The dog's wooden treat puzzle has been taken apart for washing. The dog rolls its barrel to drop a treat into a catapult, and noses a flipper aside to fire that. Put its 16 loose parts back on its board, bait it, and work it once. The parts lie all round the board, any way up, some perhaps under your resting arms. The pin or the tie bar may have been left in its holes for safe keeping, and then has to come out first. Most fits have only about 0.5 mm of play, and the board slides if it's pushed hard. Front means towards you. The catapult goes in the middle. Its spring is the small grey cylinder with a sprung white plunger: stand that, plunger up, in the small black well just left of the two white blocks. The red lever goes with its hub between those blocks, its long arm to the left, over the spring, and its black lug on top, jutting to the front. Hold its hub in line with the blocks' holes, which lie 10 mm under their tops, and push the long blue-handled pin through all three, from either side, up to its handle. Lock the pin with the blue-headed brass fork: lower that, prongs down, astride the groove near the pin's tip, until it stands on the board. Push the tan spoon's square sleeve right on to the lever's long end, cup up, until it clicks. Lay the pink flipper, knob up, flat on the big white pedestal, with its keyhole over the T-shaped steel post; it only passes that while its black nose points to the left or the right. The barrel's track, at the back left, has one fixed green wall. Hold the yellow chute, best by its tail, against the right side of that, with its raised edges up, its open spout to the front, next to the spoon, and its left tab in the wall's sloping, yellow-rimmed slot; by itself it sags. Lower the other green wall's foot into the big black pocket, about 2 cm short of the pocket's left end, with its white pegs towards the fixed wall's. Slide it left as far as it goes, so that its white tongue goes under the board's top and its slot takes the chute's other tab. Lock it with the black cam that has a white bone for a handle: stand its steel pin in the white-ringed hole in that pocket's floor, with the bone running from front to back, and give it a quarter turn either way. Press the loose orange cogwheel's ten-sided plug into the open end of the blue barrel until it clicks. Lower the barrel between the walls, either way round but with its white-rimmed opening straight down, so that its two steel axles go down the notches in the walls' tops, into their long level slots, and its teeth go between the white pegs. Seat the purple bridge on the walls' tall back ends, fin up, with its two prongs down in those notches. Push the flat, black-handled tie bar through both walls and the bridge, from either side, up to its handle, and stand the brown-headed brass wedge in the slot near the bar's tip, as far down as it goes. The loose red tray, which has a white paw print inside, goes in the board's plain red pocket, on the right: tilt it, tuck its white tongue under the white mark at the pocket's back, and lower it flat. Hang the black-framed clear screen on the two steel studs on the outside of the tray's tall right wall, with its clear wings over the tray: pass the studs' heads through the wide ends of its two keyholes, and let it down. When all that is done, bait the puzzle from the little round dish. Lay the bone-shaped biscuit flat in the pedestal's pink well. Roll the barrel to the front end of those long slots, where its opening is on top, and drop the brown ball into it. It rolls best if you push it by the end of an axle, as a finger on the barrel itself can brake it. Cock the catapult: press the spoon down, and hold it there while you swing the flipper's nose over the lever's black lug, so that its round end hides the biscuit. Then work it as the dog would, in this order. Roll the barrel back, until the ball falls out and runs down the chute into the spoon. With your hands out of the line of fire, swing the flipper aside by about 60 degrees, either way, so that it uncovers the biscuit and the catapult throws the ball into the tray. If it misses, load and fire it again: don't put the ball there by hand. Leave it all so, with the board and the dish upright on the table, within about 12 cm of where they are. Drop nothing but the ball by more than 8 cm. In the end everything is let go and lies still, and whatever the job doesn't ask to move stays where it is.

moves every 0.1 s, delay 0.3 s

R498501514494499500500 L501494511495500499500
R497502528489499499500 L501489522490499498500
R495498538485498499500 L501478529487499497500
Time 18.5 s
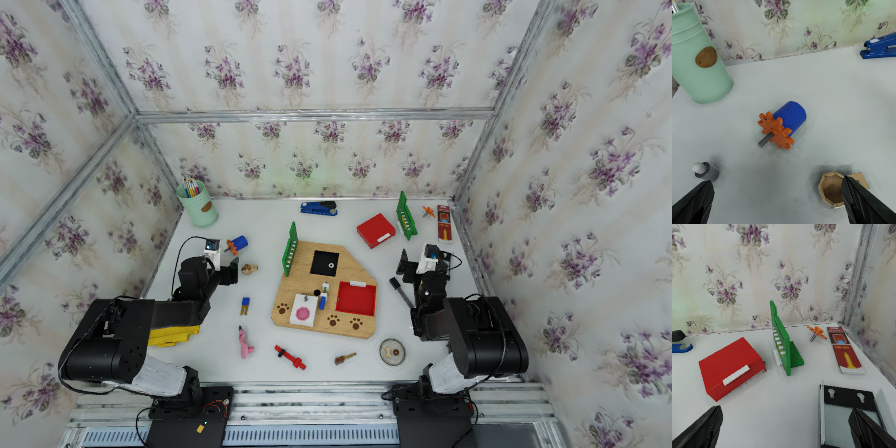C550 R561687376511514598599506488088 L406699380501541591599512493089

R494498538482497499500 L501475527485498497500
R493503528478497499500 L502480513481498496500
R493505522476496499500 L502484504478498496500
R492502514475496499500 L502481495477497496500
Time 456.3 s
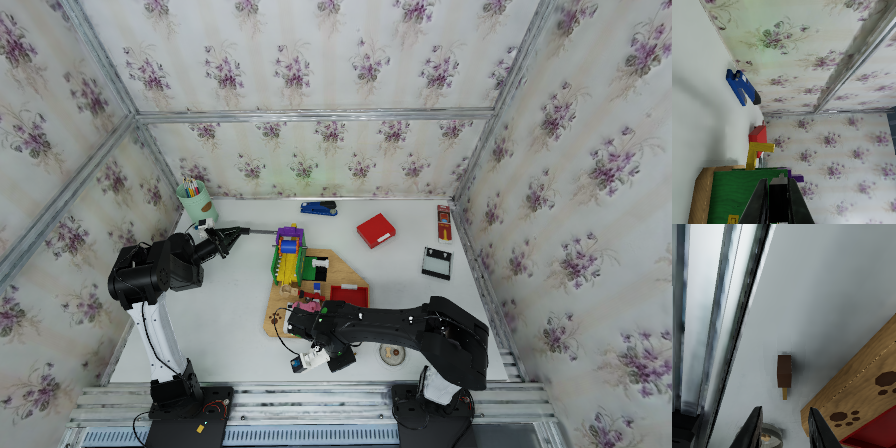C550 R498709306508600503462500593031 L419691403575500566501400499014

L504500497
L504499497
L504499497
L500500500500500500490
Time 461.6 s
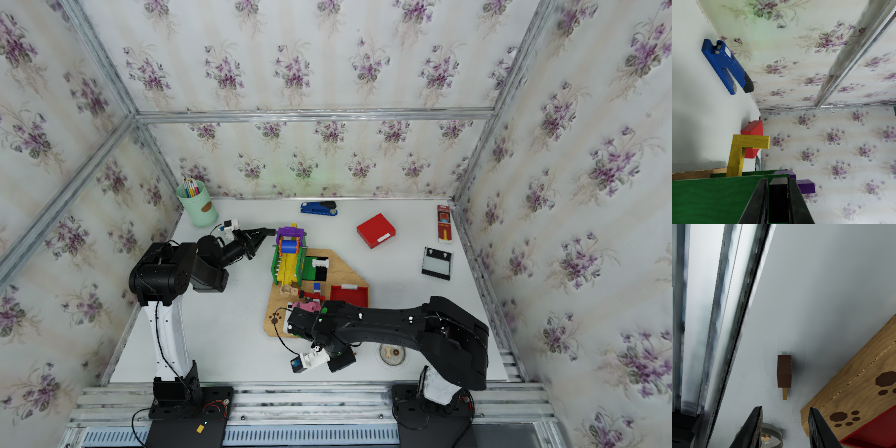C550 R498709306508600503462500593031 L440691402574498567500400497014

L505500498
L505500498
L504500498
L504500498
L504500498
L503500498
L503500498
L502500498
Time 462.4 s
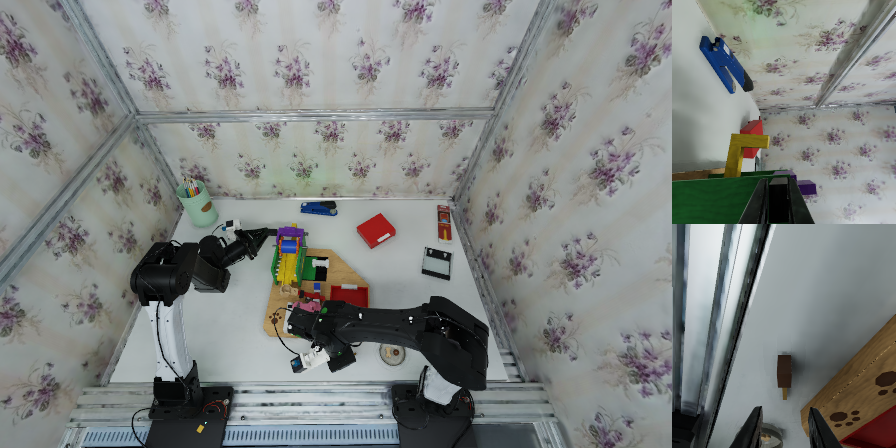C550 R498709306508600503462500593031 L441691401574498567500400497014

L502500498
L502500498
hold
hold
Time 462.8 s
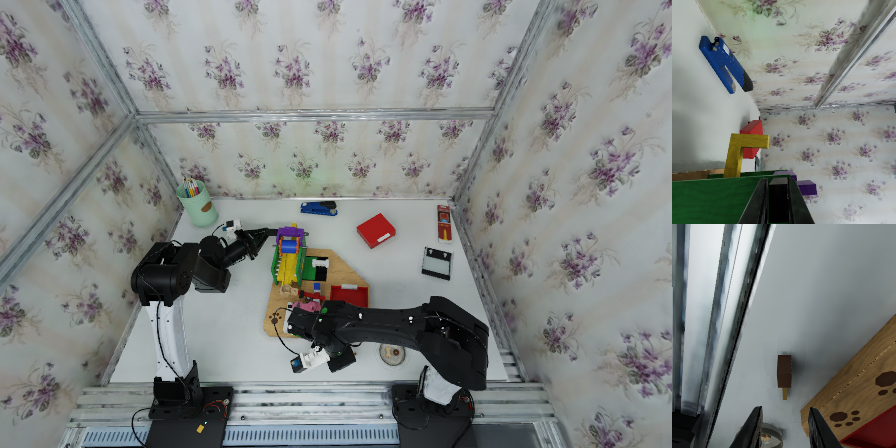C550 R498709306508600503462500593031 L441691401574498567500400497014

hold
hold
hold
hold
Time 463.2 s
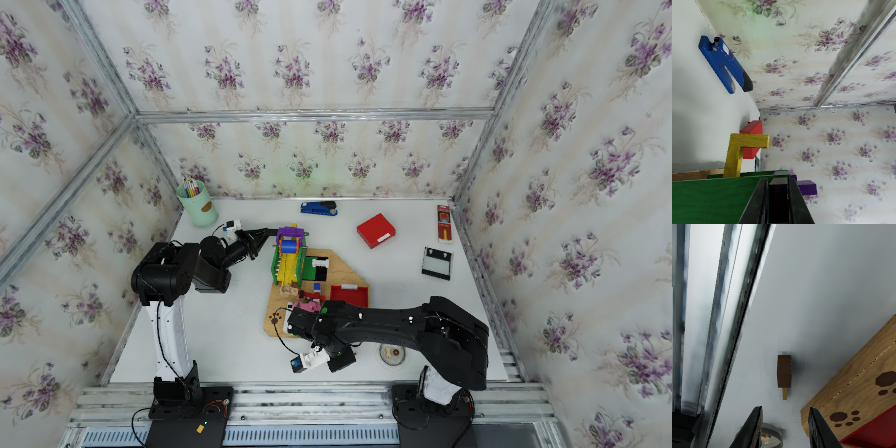C550 R498709306508600503462500593031 L442691401574498567500400497014

hold
hold
hold
hold
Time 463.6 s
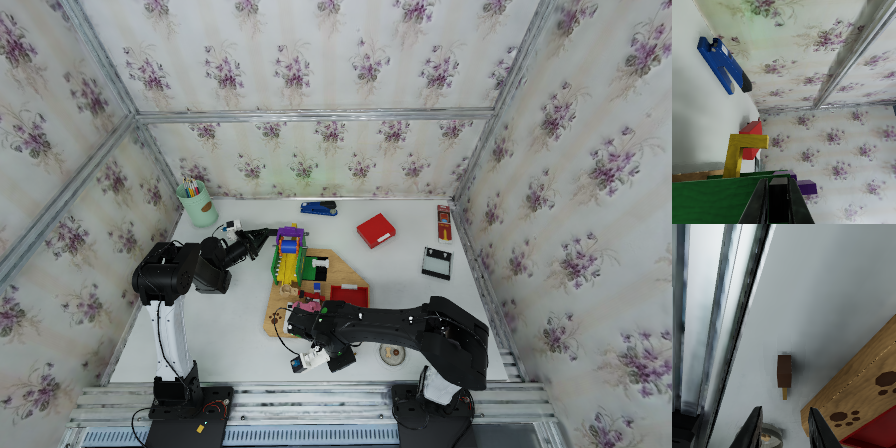C550 R498709306508600503462500593031 L442691401574497568500400495014

R501511500 L502500498
R502519500500499500500 L504500498499502500490
R503526500 L505500497
R503522500 L505500497
R500518502 L507500496499503500490
R498516503 L507500496500504500490
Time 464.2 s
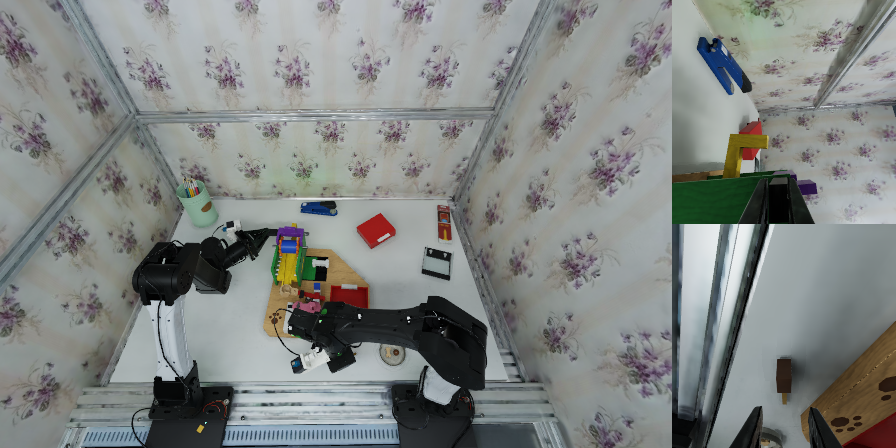C550 R499712306509600503462501593031 L442691401574497568500400495014

R500516502 L508500495499504500490
R502516502 L508500495499504500490
R501512502 L508500495499504500490
R501509502 L508500495499504500490
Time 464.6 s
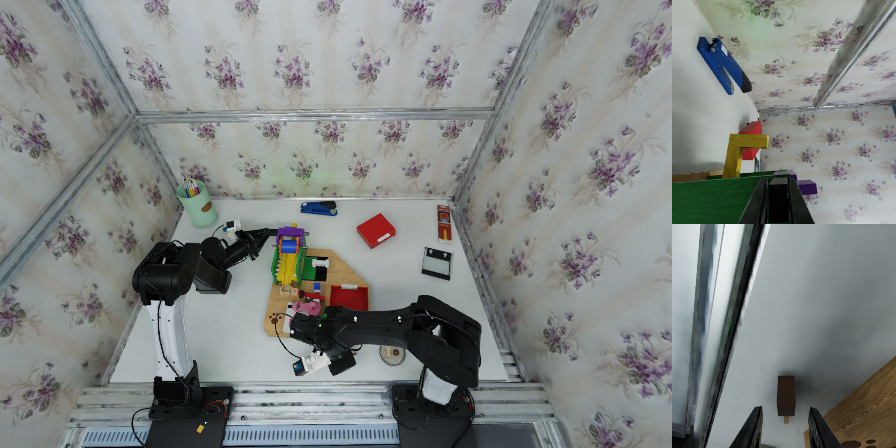C550 R499717306509600503462501593031 L442691401574497568500400495014

R501506501 L508500495500504500490
R503505500 L508500495500504500490
R504505500 L505500497500503500490
R504505500 L503500498500502500490
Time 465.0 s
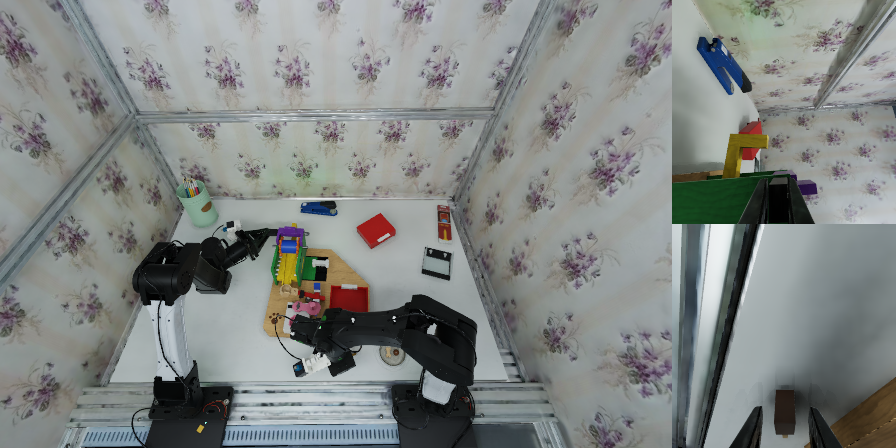C550 R499719306508600503462500593031 L442691401574497568500400495014

R504504500 L501500499
R504504500 L499500500500500500490
R504504501
R504504501
R504504500
R504504500
R504504500
R504504500
R504504500
R504504500
R504504500
R504504500
R503504500
R501502501
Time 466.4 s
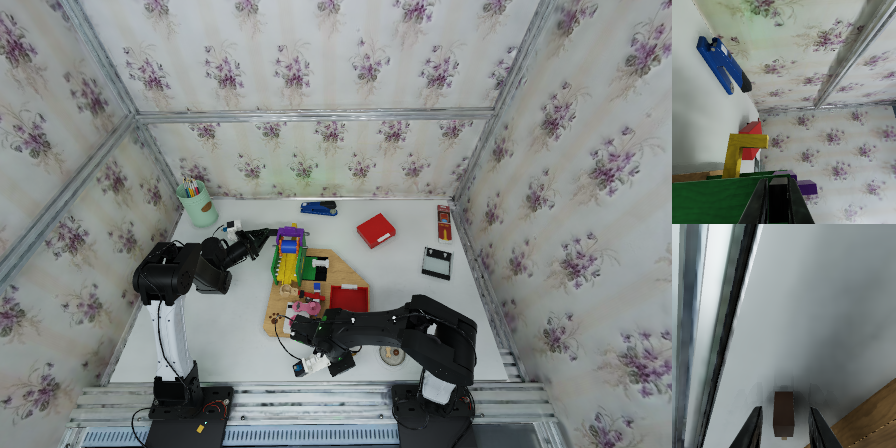C550 R499719306508600503462500592031 L442691401574497568500400495014

hold
hold
hold
R501501501500499500469
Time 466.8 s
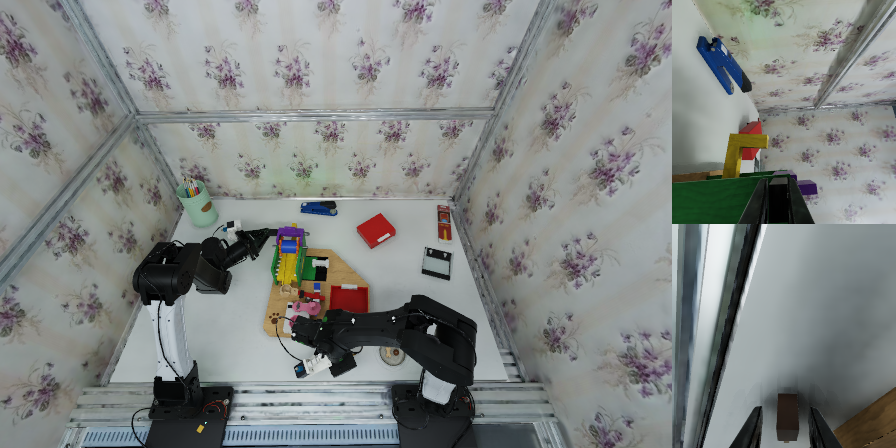C550 R499720306508600503461500592031 L442691401574497568500400495014

R501501501500500500469
R501501501500500500488
R501500500500500499489
R501500500500500499489
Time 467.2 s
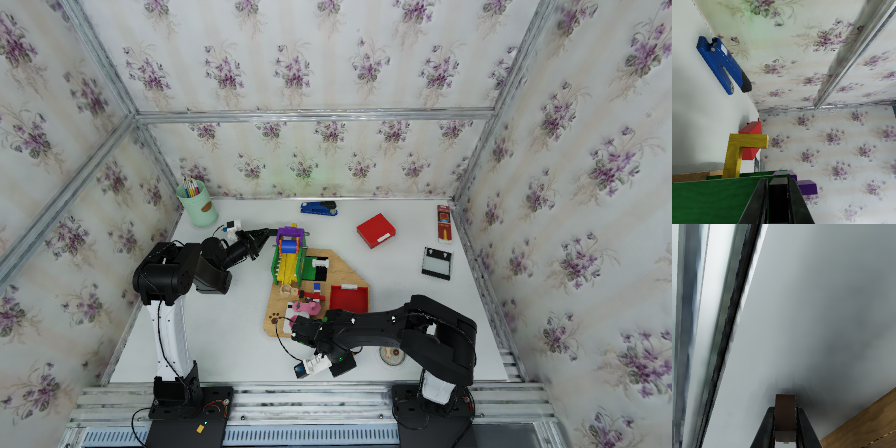C550 R499720306508600503461500592012 L442691401574497568500400495014

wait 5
R501490500 L497500503499498500514
R501480500 L494501506499496500511
R494463503498504504490 L487502499499496500509
R487448507497507510490 L479503495499495501500
R471435517493514521490 L470500486498495501505
R459429523488519529490 L461492483500494501505
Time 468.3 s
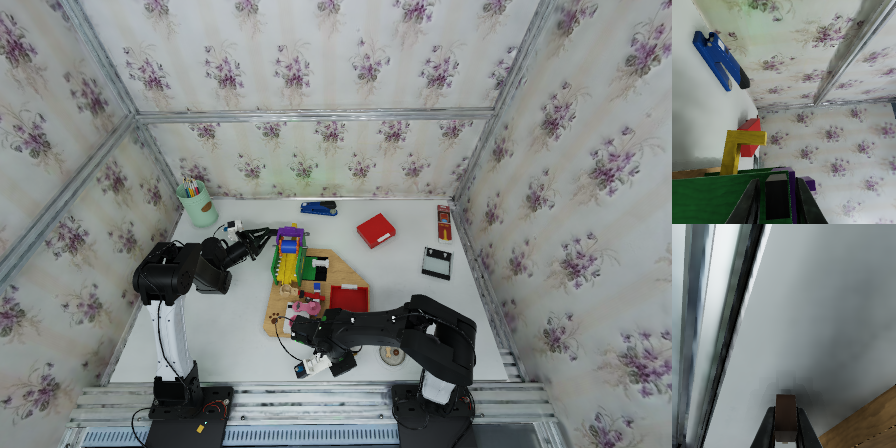C550 R499718306510599502461502592012 L443691400575496566499400495025

R452431532486521533490 L464478488502494506500
R449435535485520536490 L471467495504494512500
R451438540486517537490 L489468506504496518500
R451440544487515538490 L500479512501496521500
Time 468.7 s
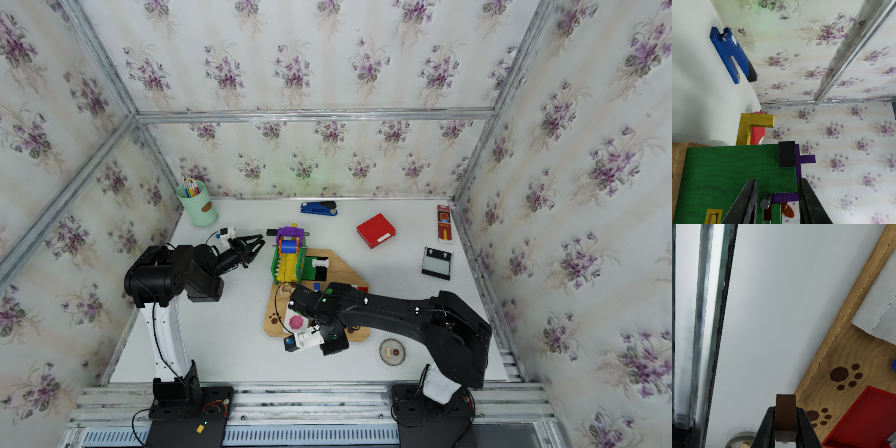C550 R489699317486599498477499597012 L434691393575498566500400497029

R453442553489513538490 L509498516496496523500
R455441559492511539490 L514507516494496525500
R461440565495508540490 L517508511494496528500
R466439568498506540490 L516506507496497530500
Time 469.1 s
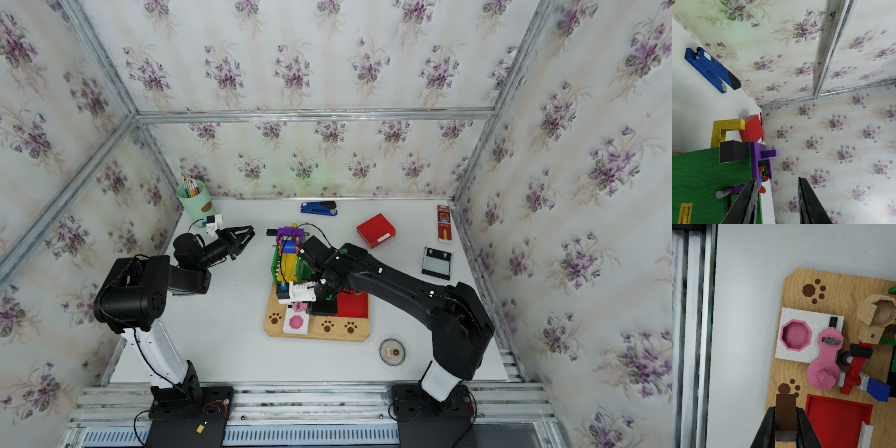C550 R478683333455589494497506600012 L434677393577503564516402485029

R474441573501504539490 L516505499497499534500
R480443575504502539490 L516507492498501536500
R490449578507500538490 L514510481498505539500
R497455579509498537490 L512511473498507542500
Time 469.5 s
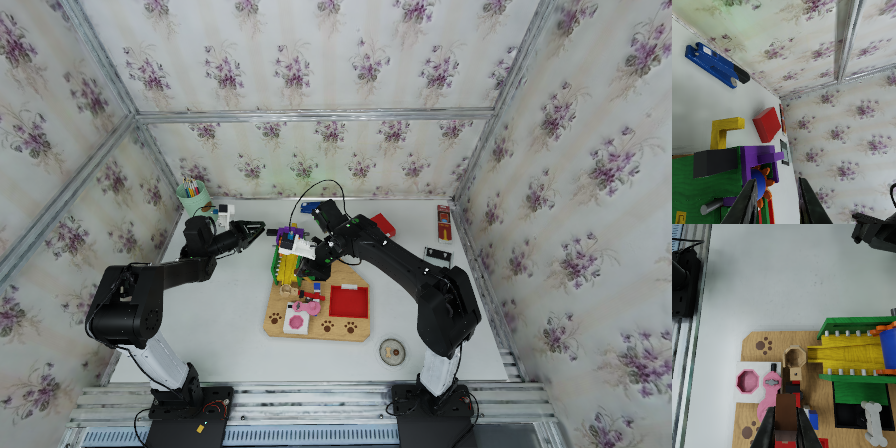C550 R471671357429570498508511599012 L444675393577520561537409483029

R503466573511497533490 L506513465498510542500
R506475565513495529490 L501514459499512542500
R502487545512494523490 L494515458498512538500
R497494530512493518490 L490515460498512534500
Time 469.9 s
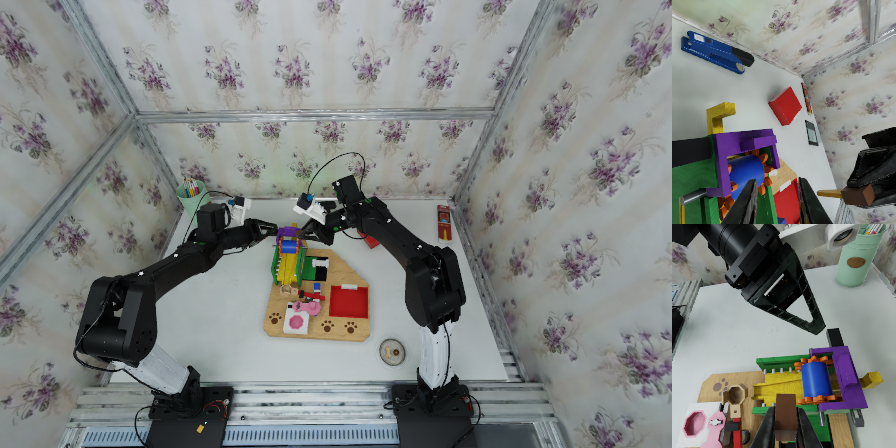C550 R473666384412546506512510599012 L453673387575541553561425473029

R491498514510494513490 L487513464498511530500
R488500505509494510490 L486510467498511527500
R489495500507495508490 L485507477499506521500
R491492497506496507490 L486504485499503515500
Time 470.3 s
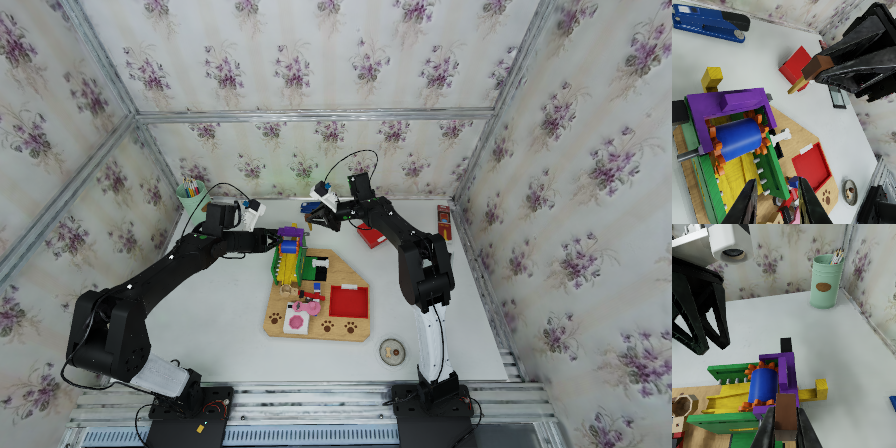C550 R476671398406533508511507599012 L456675375569560542573444461029

R492489496505496506490 L486502491499500511500
R493488496504496505490 L487501495499498510500
R494486496504496505490 L488499496500498509500
R494487496504497505490 L488498498500497508500
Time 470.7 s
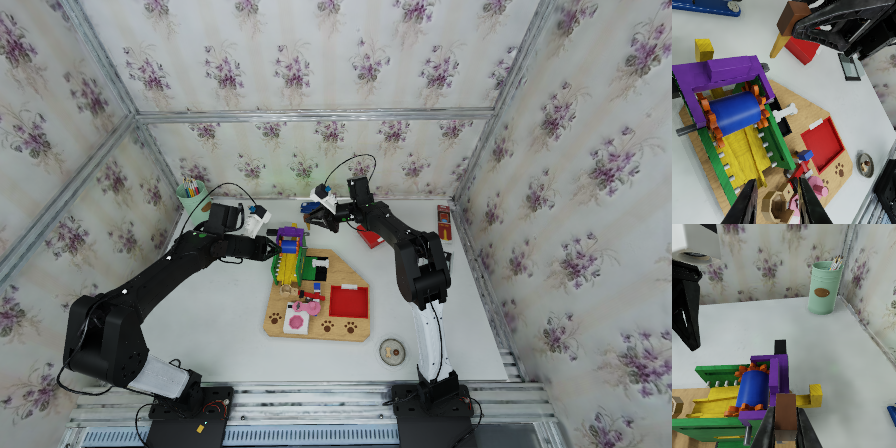C550 R474674399405530508510504599012 L455677370565567536575451455029

R494487496504497504490 L489497498500497508500
R494488496504497504490 L489497498500497508500
R494487496503497504490 L489497498500497508500
R495487496503497504490 L489497498501497507500
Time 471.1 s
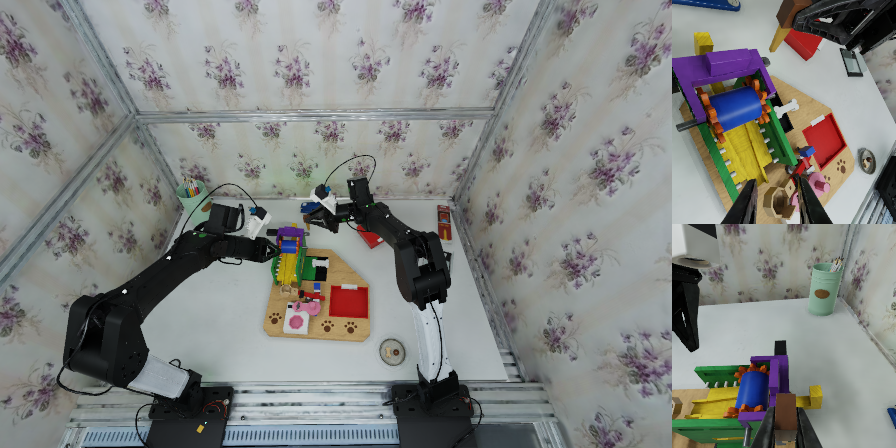C550 R474673399405529508509504599012 L455677370565567536575452455029

R495487496503497504490 L489496498501497507500
R495487496503497504490 L489497498501497507500
R495487496503497504490 L489497498500497507500
R495487496503497504490 L489497498500497507500
R495488496503497504490 L489498498500497507500
R496490496503497503490 L489498498500497507500
R498493497502498502490 L489498498500497507500
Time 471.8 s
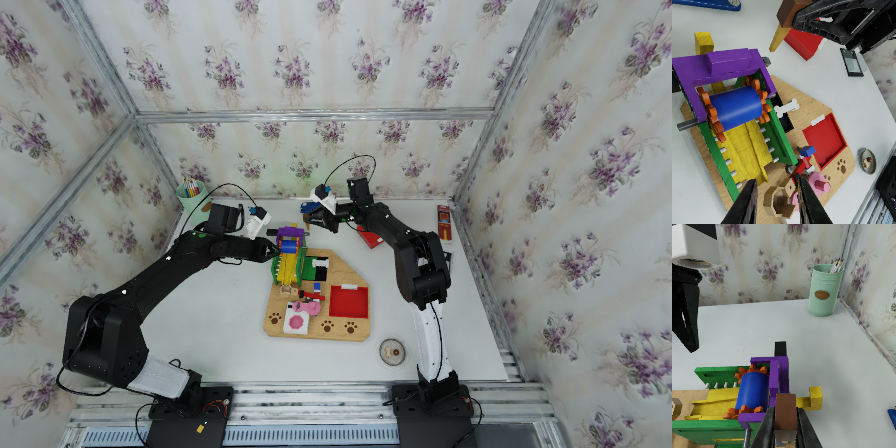C550 R474673399404528507509504600012 L454677370565568536575452455029

R499495498 L489497498500497507500
R500495499 L489497498500497507500
R500496499 L490497499500498507500
R500496499 L491497499500498506500
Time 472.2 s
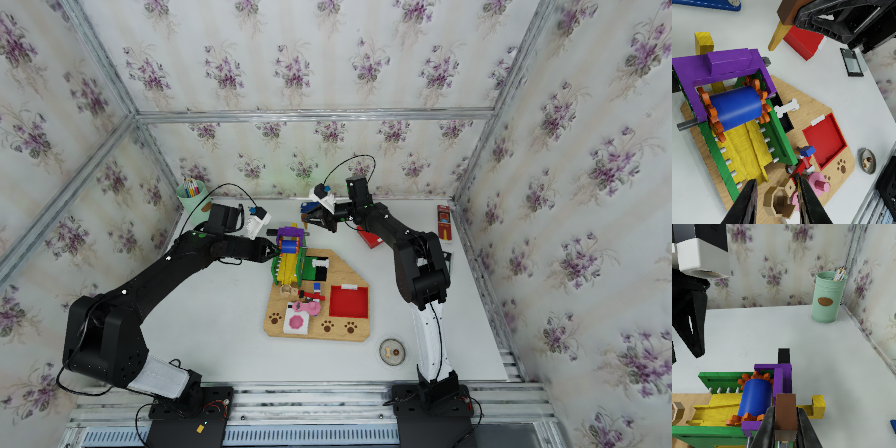C550 R473671398404526506507502600012 L454677370564568536576452455029

R500496500 L491498499500498506500
R500496500 L491499499500498506500
R500496500 L491500499500498506500
R500496500 L491500499500497506500
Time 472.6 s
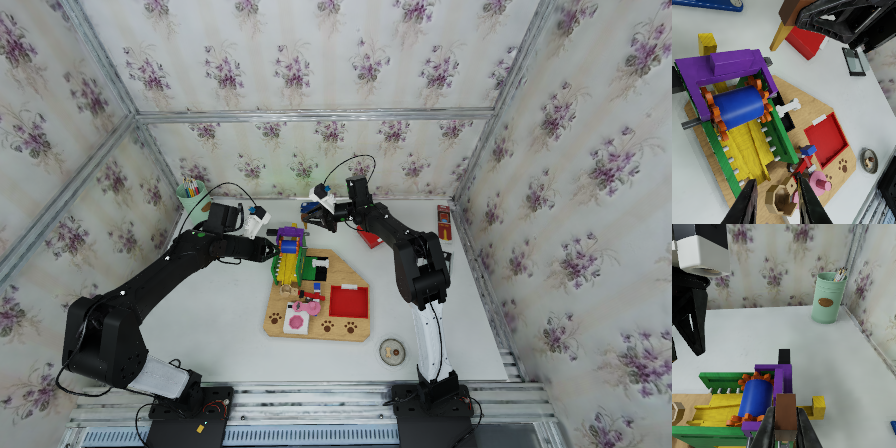C550 R473671398404526506506502600012 L454676370563568536576453455029

R500496500 L492499499500497505500
R500496500 L492499498500497505500
R498500499 L492499498500498505500
R497503498500500500490 L492499498500498505500
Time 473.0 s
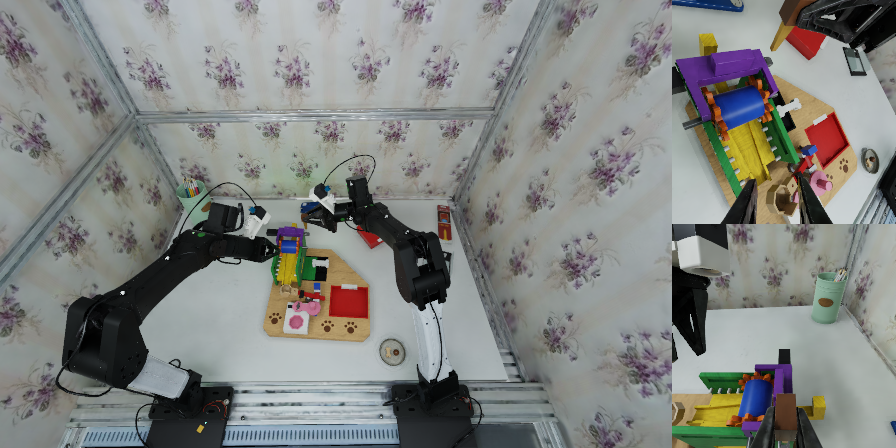C550 R473671398404526505506502600012 L454677370563569536576454455029

R496505498 L492500498499498505500
R496508498 L492500498499498505500
R497509498 L492500498499498505500
R498511499 L492500498499498505500
R499512500 L492500498499498505500
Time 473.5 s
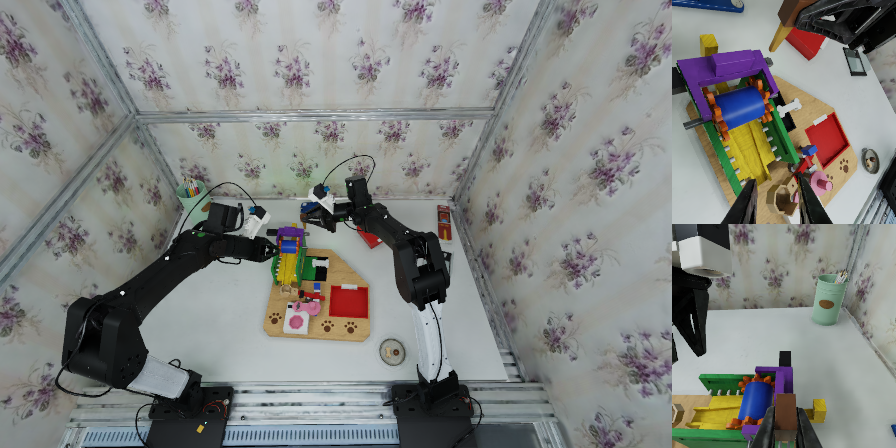C550 R472671397403525505506501600012 L454676370563569536576454455029

R500512501 L493499499500498505500
R500513501 L495499499500498503500
R500513501 L497499499
R500512501 L498499500
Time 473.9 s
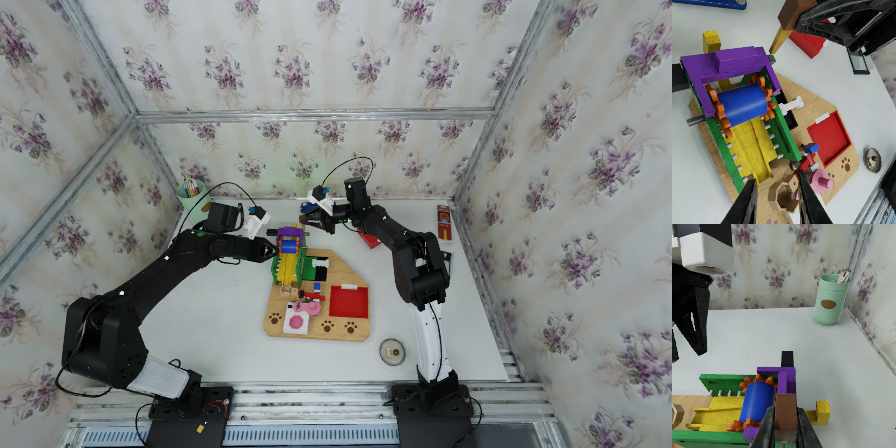C550 R471672397403525505505501600012 L453677370561571536578456456029

R500511501
R500511501
R500512501
R500511501
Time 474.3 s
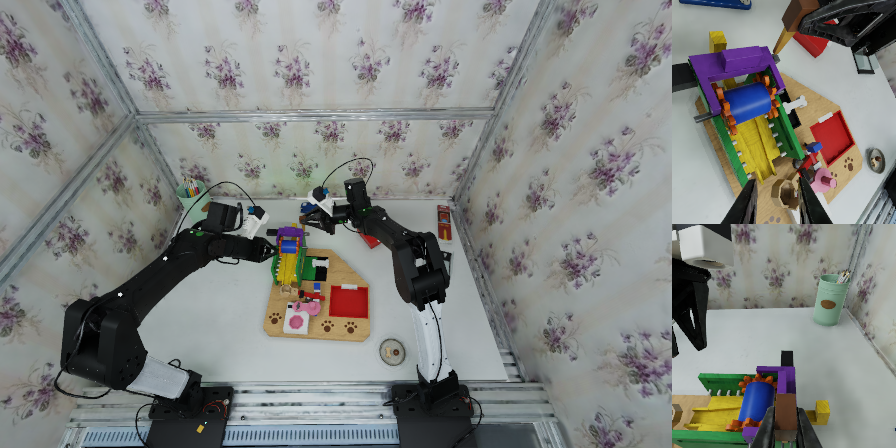C550 R471672397403525505505500600012 L452676370560571537579457456029

R500511501
R500511501
R500511501
R500511501
R500511501
R500510501
R500506501
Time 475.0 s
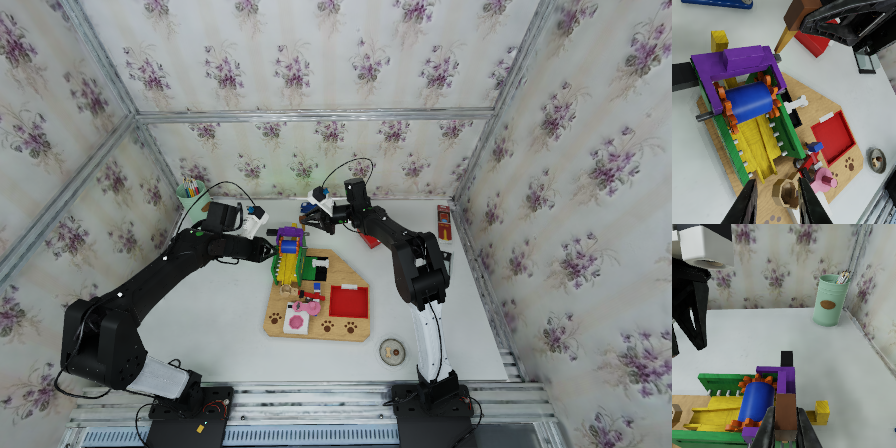C550 R471673397403525505505501600012 L452676370559571537579457457029

R500506501
R501506501
R501506501
R501506501
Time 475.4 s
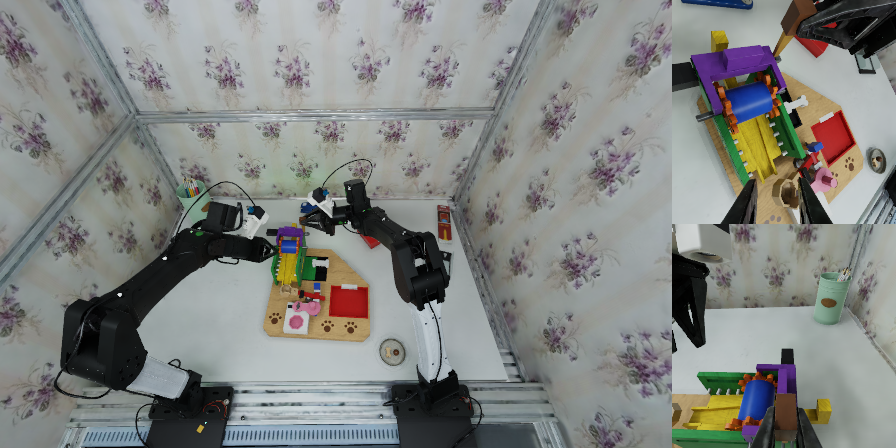C550 R471674397403525505505501600012 L452676370559571537579457456029

R500506501
R501506501
R501506501
R501505501
R500506501
R500506501
R500506501
R501505501
R503503502
R505499504500501500490
R505499504
R504500504
R503500502
R503500502
R503500502
R502500502
R502500502
R503500502
R503500503
R503500502
R503500502
R503500502
R503500502
R502500502
R502500502
R502500502
R502500502
R502500502
R502500502
R502500502
R502500502
R502500502
R501500502
R500497500
R498492499
R498490498
R498490498
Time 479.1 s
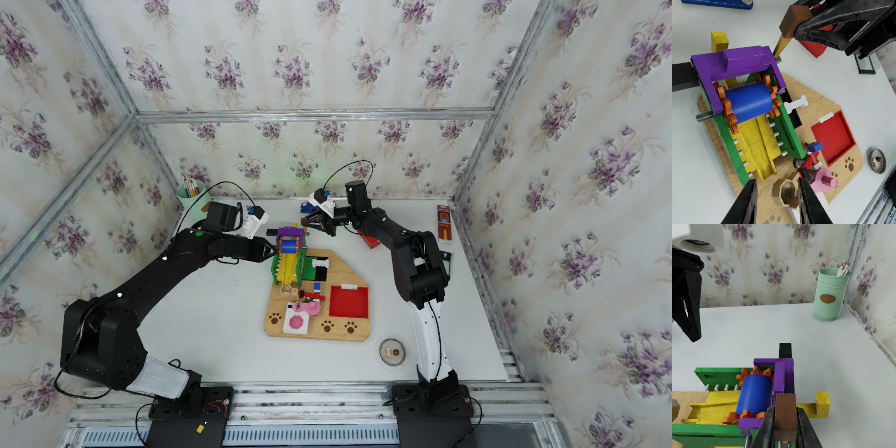C550 R472676398403526505506503600012 L452676370559571537579457457029

R498495499
R498499499501500500490
R498503499
R497505499500499500490
R498503499
R497505498
R497507498
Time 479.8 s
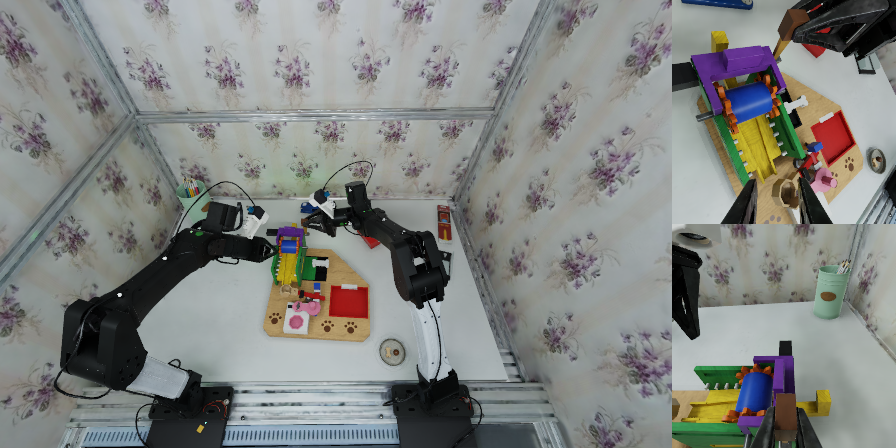C550 R472677398404526505506504600012 L452676370559571537579457457029

R498506498
R498506498
R498504498
R498503498
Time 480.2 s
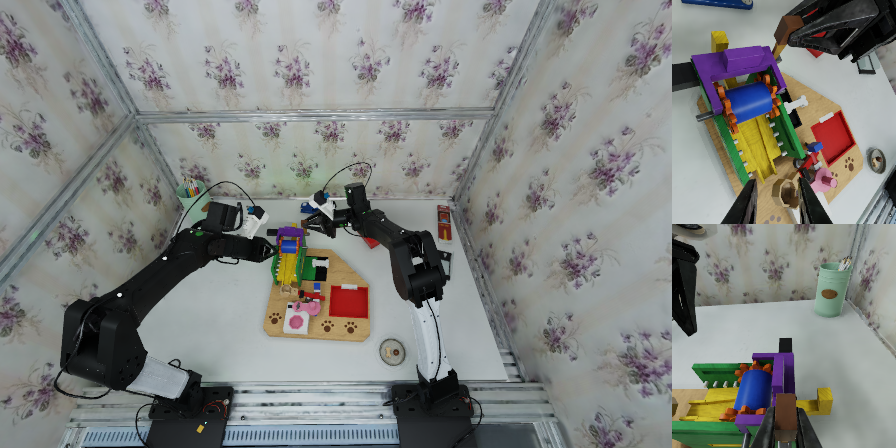C550 R472679398404526504506505600012 L452676370559571537579457457029

R498502498
R498502498
R498502498
R498501498
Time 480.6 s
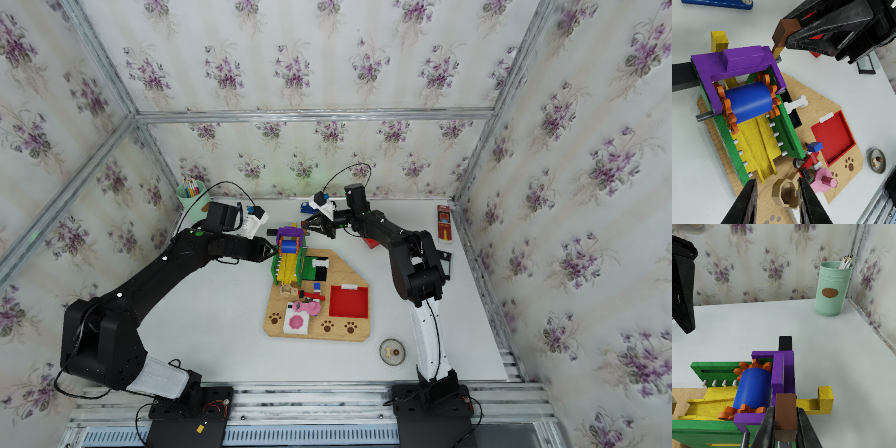C550 R472680398403526504506505600012 L452676370559571537579457457029

R499501498
hold
hold
R499499498
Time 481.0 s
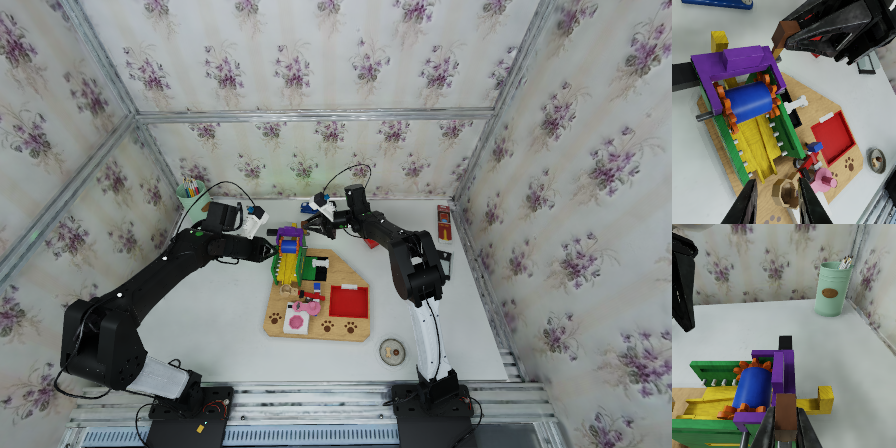C550 R472680398403525504505504600012 L452676370559571537579457457029

R499499498
R500502499501501501490
R501504499501501503490
R502505499502501504490
R501503499502501504490
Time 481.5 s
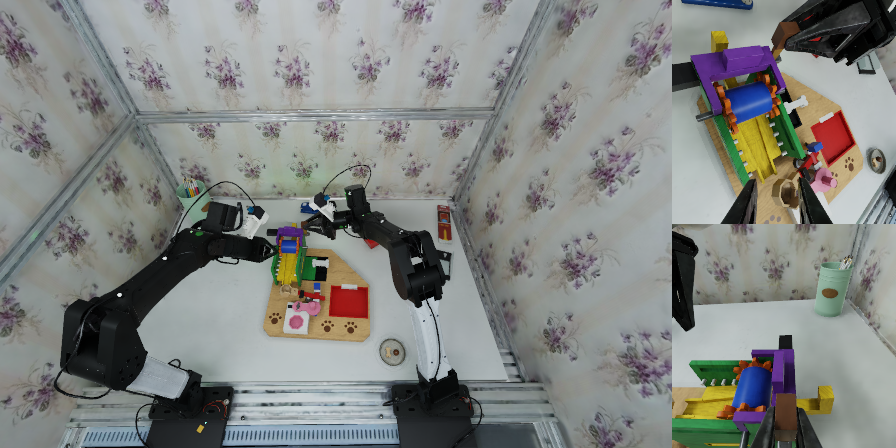C550 R472681398403525504505503600012 L452676370559571537579457457029

R501507499499501503490
R501510499497501502490
R501509499496501501490
R501512499495501501490
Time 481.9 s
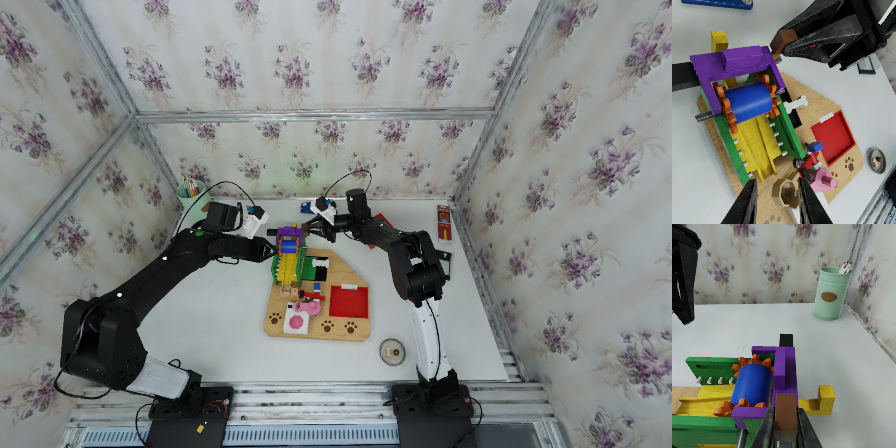C550 R472682397402521506506499600012 L452676370559571537579457457029

R501515499494501501490
R501517499494501501490
R501520499493501499490
R502522498492502498490
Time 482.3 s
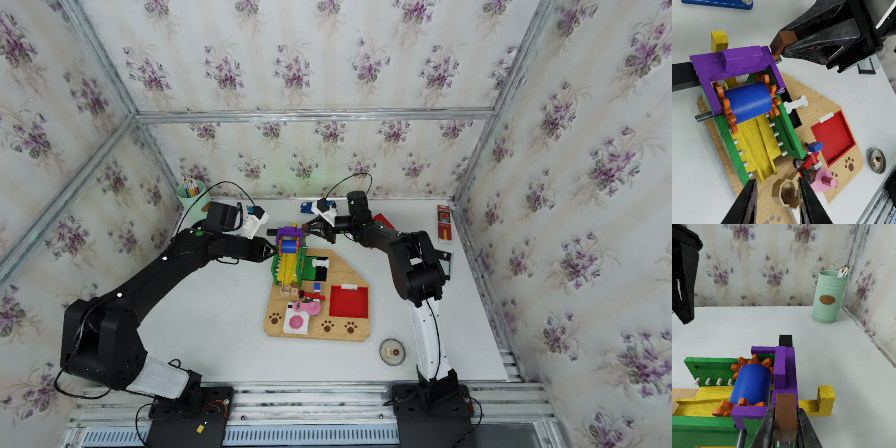C550 R472683397402519506506499600012 L452676370559571537579457457029

R502524498491502497490
R502524498490502496490
R502523499490502496490
R502523498490502496490
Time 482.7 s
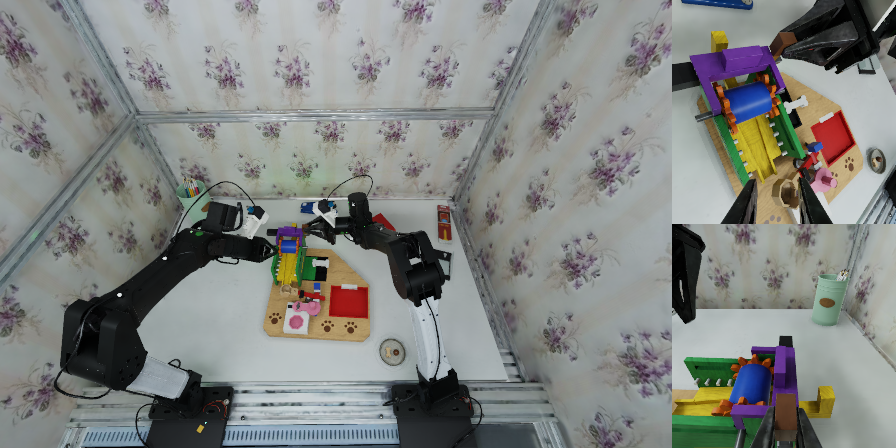C550 R472683397402517506506498600012 L452676370559571537579457457029

R502523498490502496490
R502523499490502496490
R502523499490502496490
R502523498490502496490
R502523498490502496490
R502523498490502496490
R502523498490502496490
R502523498490502496490
R498505498496500499514
R495486497503498502512
R505484497503498502510
R516474499506498503500
R531470504505503501539
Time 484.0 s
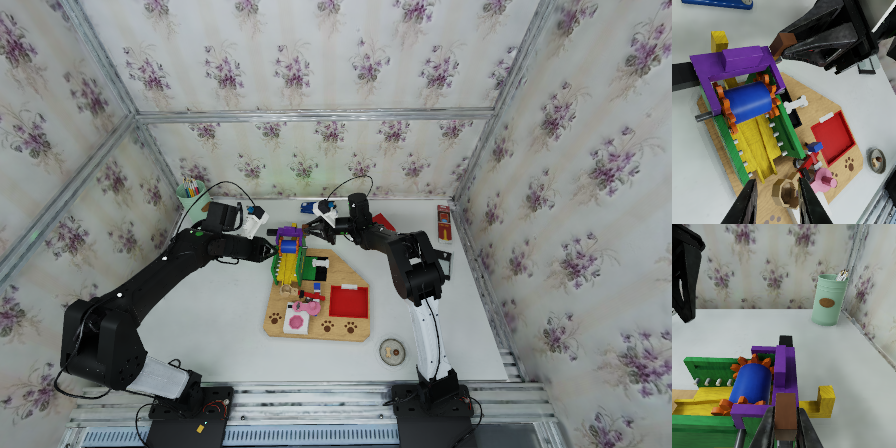C550 R472686397402518506507501600024 L452676370559571537579457457029

R543465508505507498539
R551466518503517492521
R552467526503526486500
R555478526500532480500
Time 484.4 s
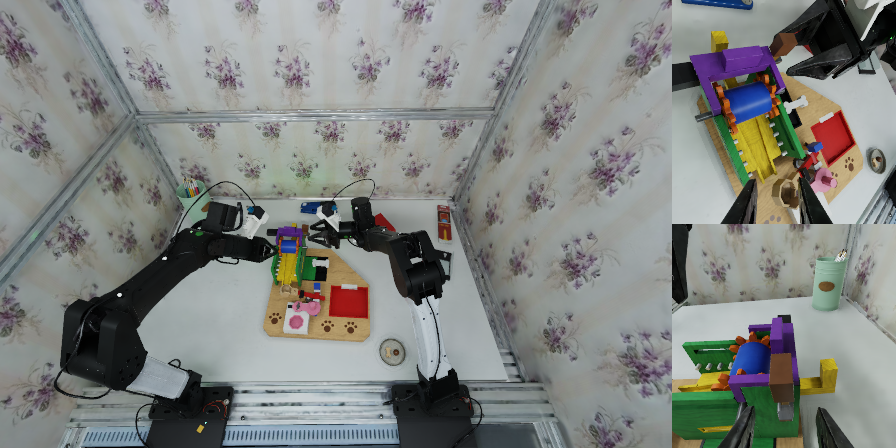C550 R480691398403522509511509599061 L452676370559571537579457457029

R560490524498535476500
R569499518496536472500
R577501514495536470500
R583499506495535468500
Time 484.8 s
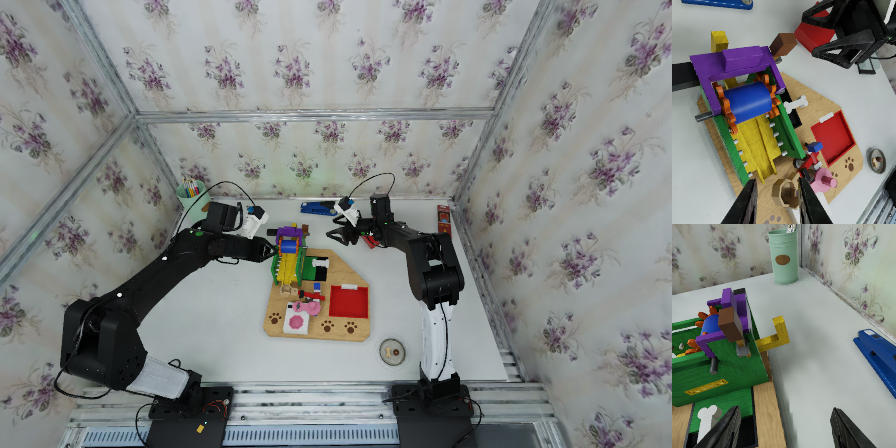C550 R497691404415541533541511591062 L452676370559571537579457457029

R587496499495534467500
R584494491495530467500
R581493486495527467500
R559496496498519475500
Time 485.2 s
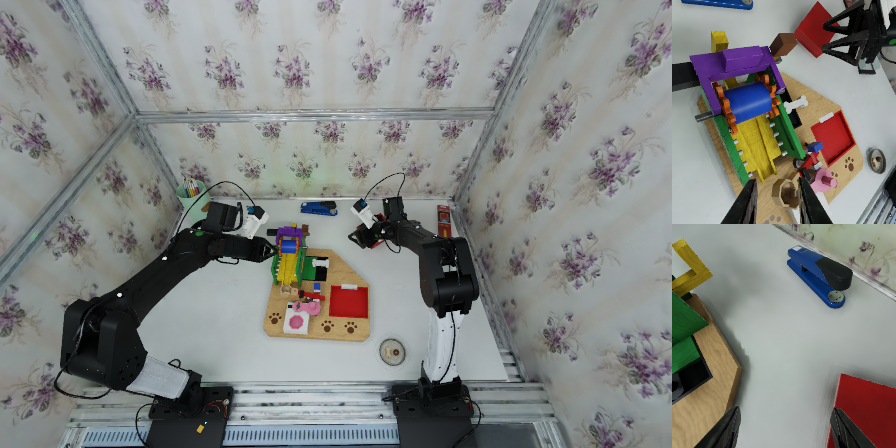C550 R521701405448570549572505569062 L452676370559571537579457457029

R538500507501512483500
R518492513505506491500
R508488514507502495500
R503481514508501498500
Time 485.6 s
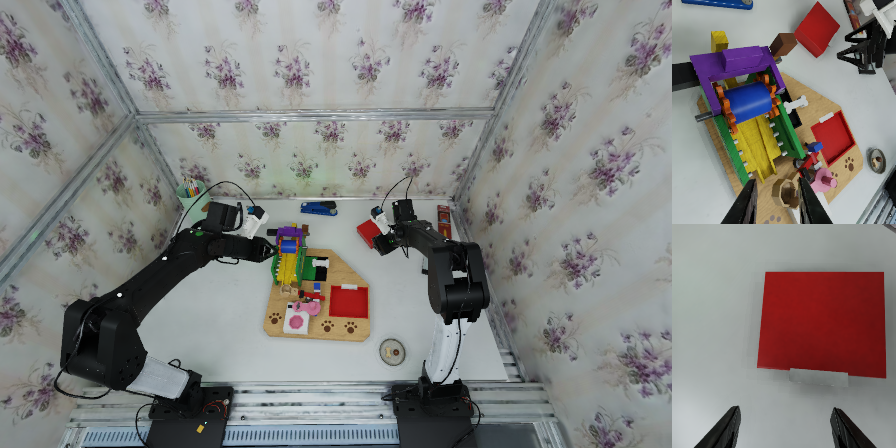C550 R540707400482586548585489552062 L452676370559571537579457457029

R500477514509500500500
R499476514509499500500
R498476514509499501500
R498476514509499501500
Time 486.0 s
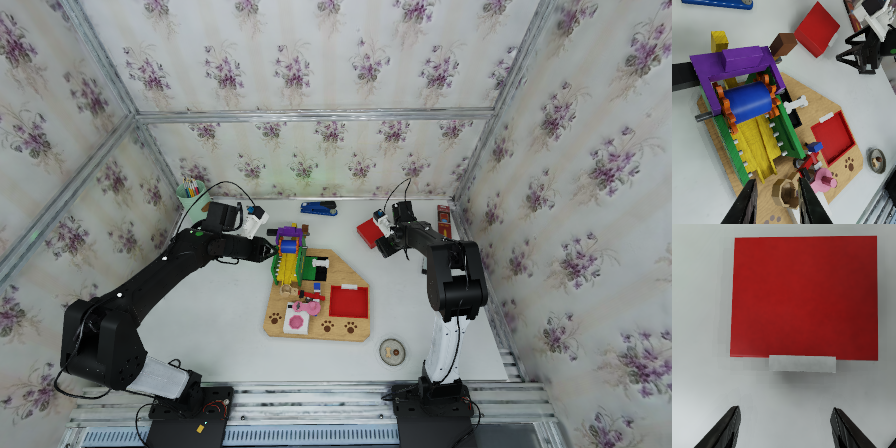C550 R543710400487587547586486550062 L452676370559571537579457457029

R497476514509499501500
R497476514509499501500
R497476514509499501500
R497476514508499501500
R497476514508499501500
R497476514508499501500
R497476514508499501500
R497476514508499501500
R498478512508499501500
R499482509507499501500
R499486506505499501500
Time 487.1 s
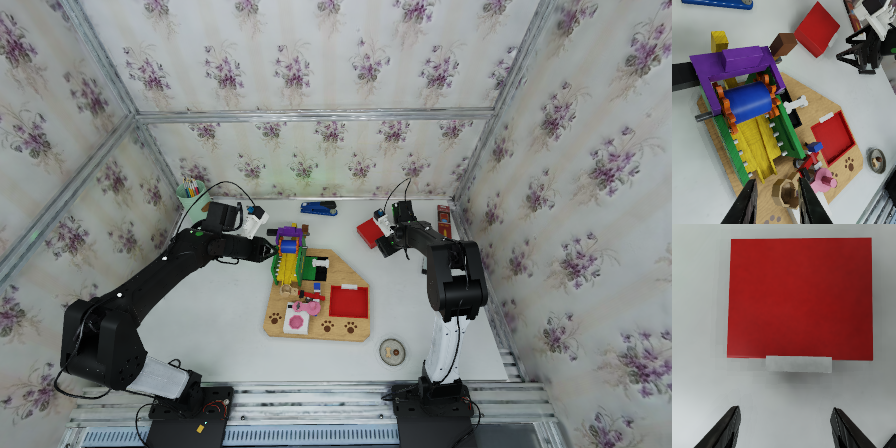C550 R543709401488587548586485549062 L452676370559571537579457457029

R498487504504499501500
R498487503504499501500
R498487503504499501500
R498487503504499501500
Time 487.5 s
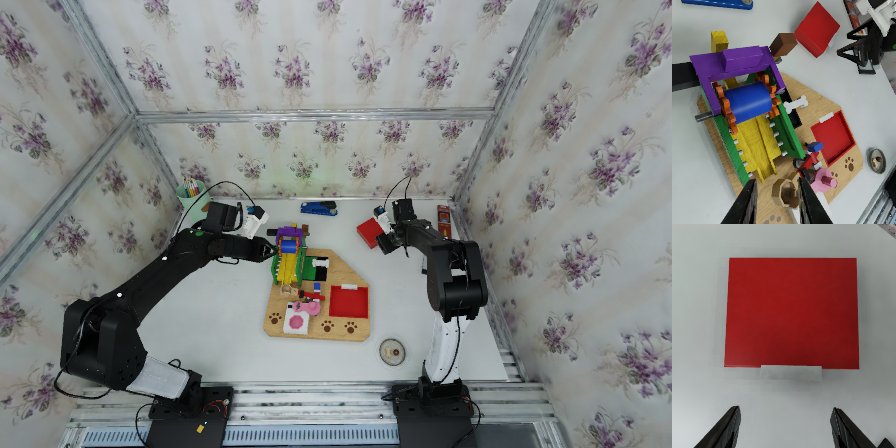C550 R543708402487586550586484549062 L452676370559571537579457457029

R498487503504499501500
R498487503504499501500
R498489503503499501500
R498494502
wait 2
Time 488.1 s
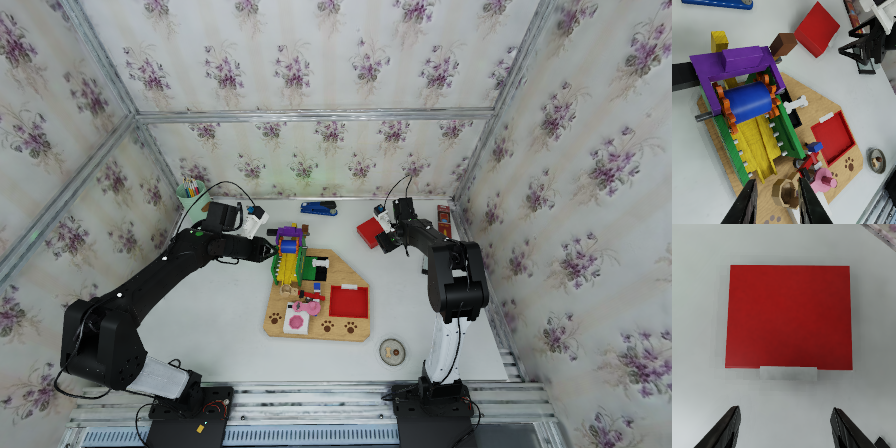C550 R543705403487584553586483549062 L452676370559571537579457457029

hold
R499508504502500502506
R500514506503500503506
R500519508504500503500
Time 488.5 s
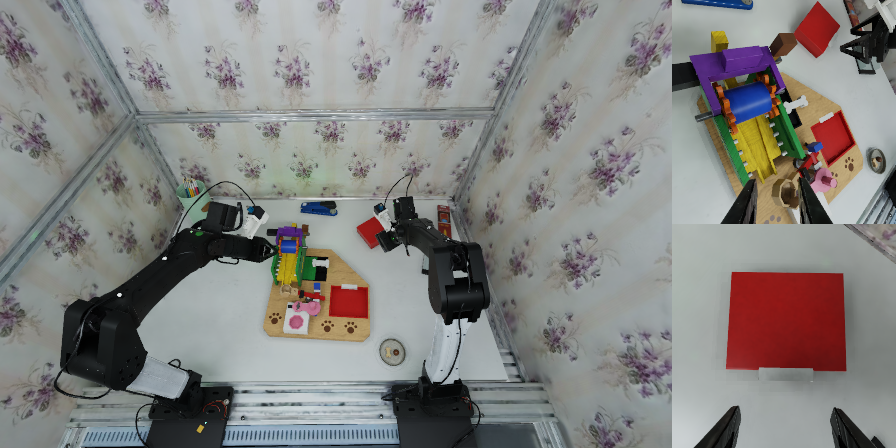C550 R543704403487584553585483549062 L452676370559571537579457457029

R502525504501500503500
R502528503
R501530502497500501500
R501531500496501500500
